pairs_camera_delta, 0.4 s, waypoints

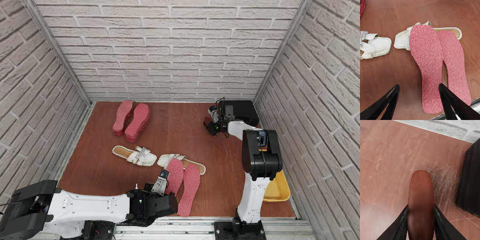R 190 37 939, -23 5 97, 93 -28 24, 43. L -76 305 691, 18 1 98, 94 30 -18, 74. Camera 802, 1 -63 -78

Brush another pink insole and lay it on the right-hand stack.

R: rotation rx=-0.2 ry=-0.6 rz=-0.1 grip=-14 | L: position x=+8 y=+19 z=-4 rotation rx=+1.9 ry=-1.9 rz=-2.8 grip=+1
